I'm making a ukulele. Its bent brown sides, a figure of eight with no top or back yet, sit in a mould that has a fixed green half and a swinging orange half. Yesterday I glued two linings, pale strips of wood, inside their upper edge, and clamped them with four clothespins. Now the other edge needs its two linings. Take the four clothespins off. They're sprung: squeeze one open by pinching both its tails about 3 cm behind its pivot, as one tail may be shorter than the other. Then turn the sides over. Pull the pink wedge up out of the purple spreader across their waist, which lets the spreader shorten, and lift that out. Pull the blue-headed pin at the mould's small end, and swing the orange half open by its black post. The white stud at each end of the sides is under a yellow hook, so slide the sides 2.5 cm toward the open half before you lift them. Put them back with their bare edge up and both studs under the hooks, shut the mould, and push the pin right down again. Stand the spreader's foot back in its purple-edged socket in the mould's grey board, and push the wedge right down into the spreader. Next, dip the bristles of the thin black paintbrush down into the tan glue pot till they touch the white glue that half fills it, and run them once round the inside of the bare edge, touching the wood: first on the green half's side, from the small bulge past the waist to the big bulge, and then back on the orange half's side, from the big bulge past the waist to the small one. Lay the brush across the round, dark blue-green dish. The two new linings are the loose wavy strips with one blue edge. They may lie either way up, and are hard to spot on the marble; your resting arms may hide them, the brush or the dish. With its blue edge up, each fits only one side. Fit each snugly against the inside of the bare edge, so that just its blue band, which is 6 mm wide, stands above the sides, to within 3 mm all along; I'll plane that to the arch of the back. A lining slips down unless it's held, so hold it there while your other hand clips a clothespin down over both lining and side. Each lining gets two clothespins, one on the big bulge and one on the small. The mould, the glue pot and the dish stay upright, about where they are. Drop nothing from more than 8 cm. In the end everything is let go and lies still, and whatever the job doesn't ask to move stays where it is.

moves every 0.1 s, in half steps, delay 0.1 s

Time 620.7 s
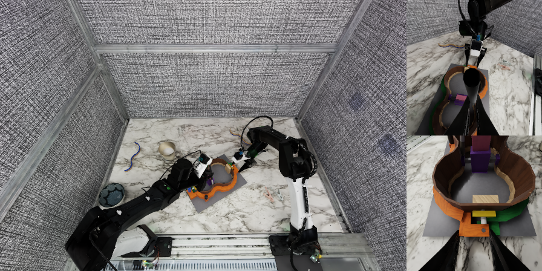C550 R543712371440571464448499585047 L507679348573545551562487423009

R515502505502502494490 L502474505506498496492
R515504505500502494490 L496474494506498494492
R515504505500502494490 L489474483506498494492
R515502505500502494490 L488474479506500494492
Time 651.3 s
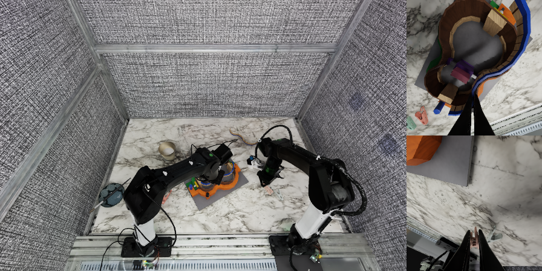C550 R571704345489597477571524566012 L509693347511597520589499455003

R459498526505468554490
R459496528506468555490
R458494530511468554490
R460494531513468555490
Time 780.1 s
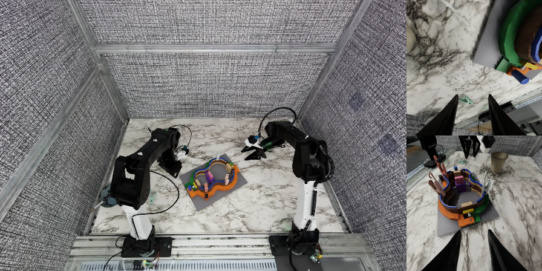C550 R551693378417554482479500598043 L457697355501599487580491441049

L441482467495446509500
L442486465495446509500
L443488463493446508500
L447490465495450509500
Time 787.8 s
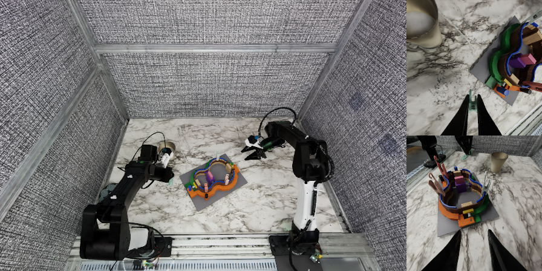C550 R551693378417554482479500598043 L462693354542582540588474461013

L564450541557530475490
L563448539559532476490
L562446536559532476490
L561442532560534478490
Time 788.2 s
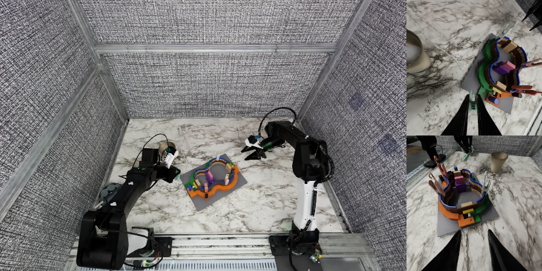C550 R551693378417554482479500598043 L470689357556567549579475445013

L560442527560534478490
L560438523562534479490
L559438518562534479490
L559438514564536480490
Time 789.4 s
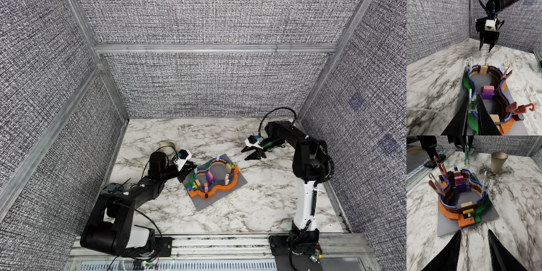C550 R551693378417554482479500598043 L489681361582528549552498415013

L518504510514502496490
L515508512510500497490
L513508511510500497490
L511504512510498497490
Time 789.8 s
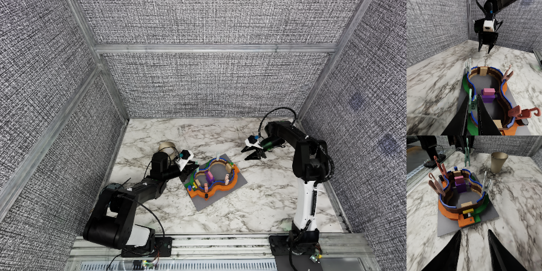C550 R551693378417554482479500598043 L491683362583527548550499414013

L507500511511498498490
L504496508511498498490
L502496507510498497490
L502498505510498497490
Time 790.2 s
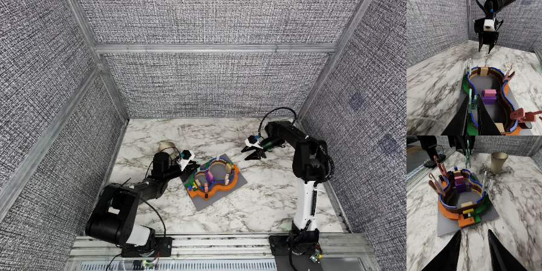C550 R551693378417554482479500598043 L492683362583526549550500414013

L502498505507500498490
L501498503507500498490
L501492504507500498490
L501492503507500498490
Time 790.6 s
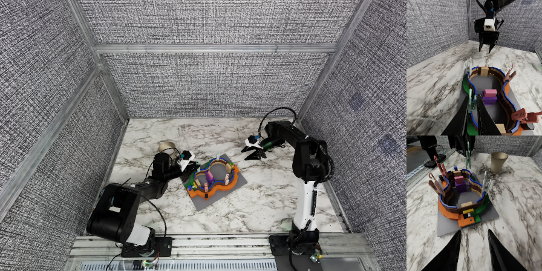C550 R551693378417554482479500598043 L492684363583525549551501414013

L501494503
hold
hold
hold
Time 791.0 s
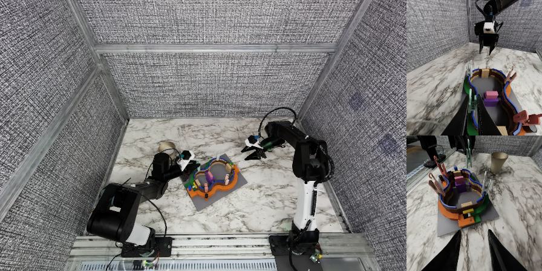C550 R551693378417554482479500598043 L492683363583523550551503414013

hold
L500508500
L499512502
L499516502
L497516503
L497512501
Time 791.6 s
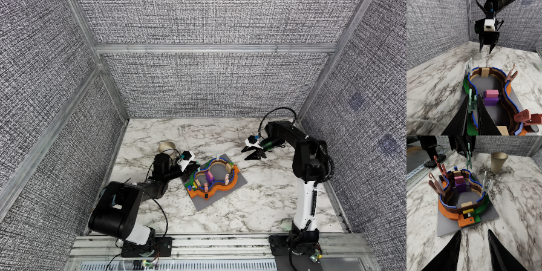C550 R551693378417554482479500598043 L492685363583524549551501414013

L499510502
L499508502
L499508502
L497510501
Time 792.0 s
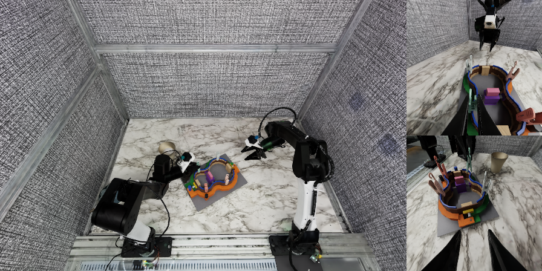C550 R551693378417554482479500598043 L492688363583525549551501414013

L497510501
L499504502
hold
L497500501
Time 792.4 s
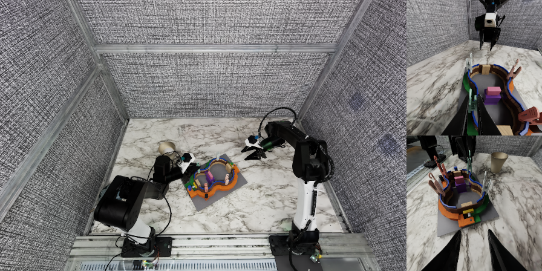C550 R551693378417554482479500598043 L492689363583524550551502414013

L497502501
L497504503
L497504501
L497502501
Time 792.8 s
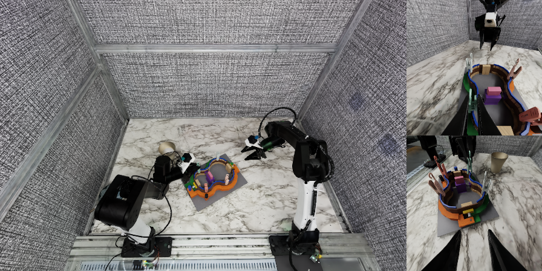C550 R551693378417554482479500598043 L492689364583524550551502414013

L497500501
L497504501
L500508500
L500510500
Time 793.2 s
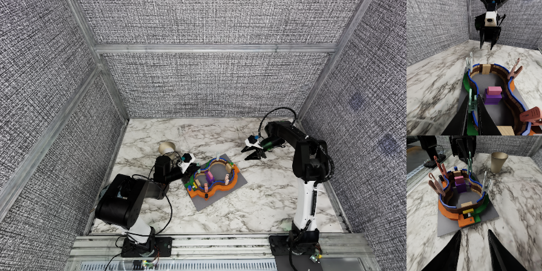C550 R551693378417554482479500598043 L493690364583524550551502414013

L499510497
L499506497
hold
hold
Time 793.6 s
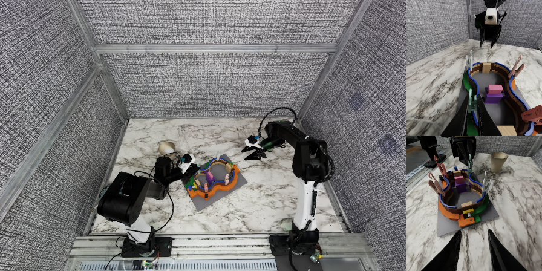C550 R551693378417554482479500598043 L492691364583524550551502414013

hold
hold
L501500498500500500532
L501500498500500500532
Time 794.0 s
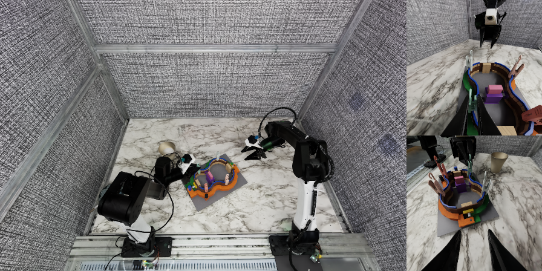C550 R551693378417554482479500598043 L492691364583524550551502414019

L500500500500500500524
hold
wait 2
L475488487
L452476473
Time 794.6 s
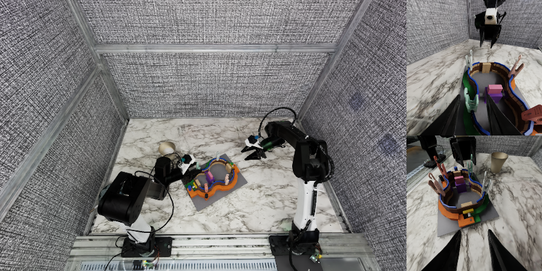C550 R551693378417554482479500598043 L492692363584524549551502414043

L454478474
L461478465498500506500
L464494456490500509500
L458508443482494517500
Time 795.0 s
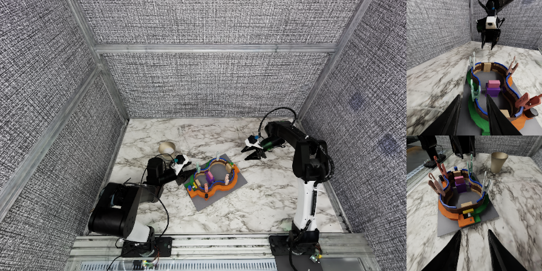C550 R551693378417554482479500598043 L484687360582524552553504415043

L456518438477488524500
L461532434471488528500
L461546436469486529500
L462552445468486527500
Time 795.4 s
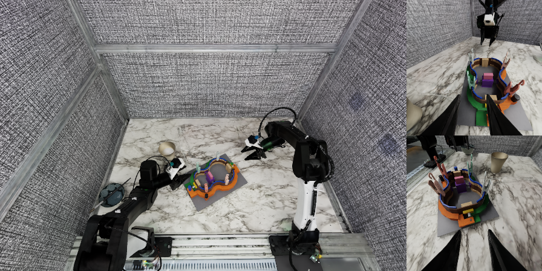C550 R551693378417554482479500598043 L479684352577533555556506417043

L466552450470488526500
L471546456473490523500
L474534464479492518500
L478524471484494516500
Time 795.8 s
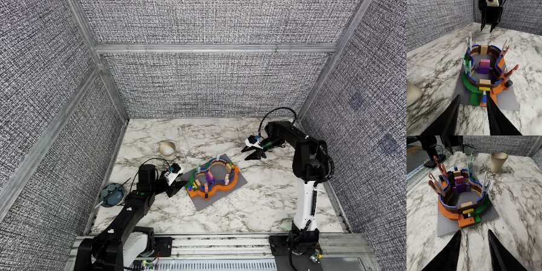C550 R551693378417554482479500598043 L475689345571546553559502419043

L481518476487494514500
L482512479491496514500
L483506482494496513500
L482502483494496511500
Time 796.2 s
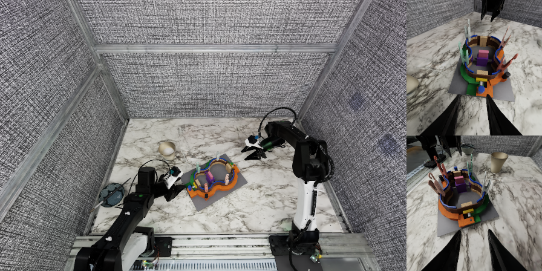C550 R551693378417554482479500598043 L473692342568552551560501420043

L487498489497496509500
L489496494497496508500
L492492499
L494492500
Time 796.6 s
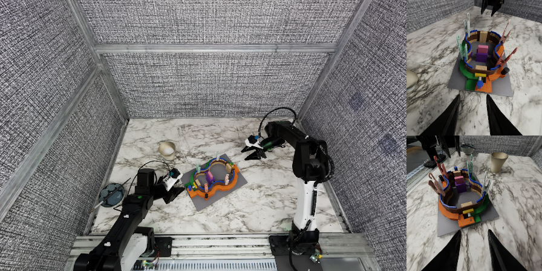C550 R551693378417554482479500598043 L472693340566555551561500420043

L495488502
L497486503
L497488503
L499494502
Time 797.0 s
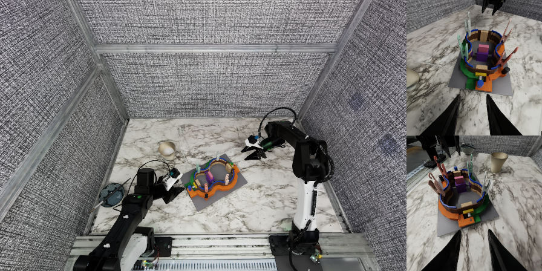C550 R551693378417554482479500598043 L472692340565556552561502421043

hold
hold
hold
hold
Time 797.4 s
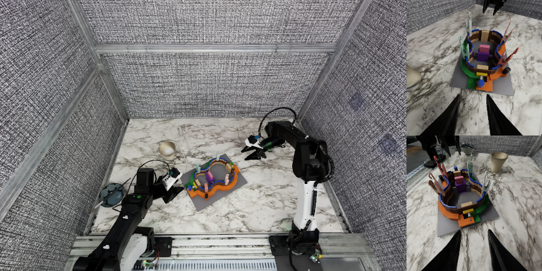C550 R551693378417554482479500598043 L472692340564556552562502421043

hold
hold
hold
hold
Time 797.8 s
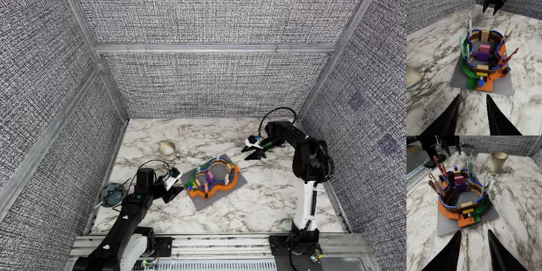C550 R551693378417554482479500598043 L472692340564556552562502421043

hold
hold
hold
hold
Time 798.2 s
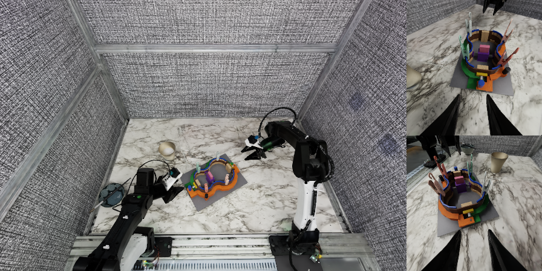C550 R551693378417554482479500598043 L472692340564556552562502421043

hold
hold
hold
hold
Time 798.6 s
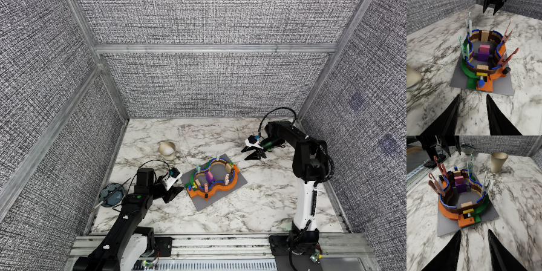C550 R551693378417554482479500598043 L472692340564556552562502421043

done
